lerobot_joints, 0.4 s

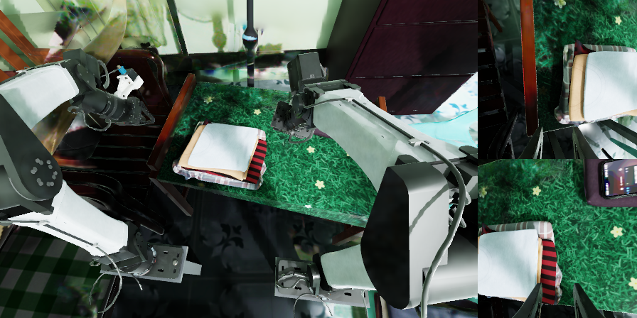R joints 14 89 64 -36 -3 26, 365 -120 197, 44 17 -88, -14 -96 -25, 33. L joints 21 98 73 -50 24 22, 364 284 194, 37 -30 -88, -14 -95 27, 33. Camera -17 -60 686, 48 10 -87, 11 -99 -5
{"right_j1.pos": 14.0, "right_j2.pos": 89.4, "right_j3.pos": 63.8, "right_j4.pos": -36.4, "right_j5.pos": -2.8, "right_j6.pos": 25.9, "right_grip.pos": 35, "left_j1.pos": 20.5, "left_j2.pos": 97.8, "left_j3.pos": 73.3, "left_j4.pos": -50.5, "left_j5.pos": 24.4, "left_j6.pos": 22.1, "left_grip.pos": 35}

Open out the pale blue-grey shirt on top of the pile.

{"done": true}
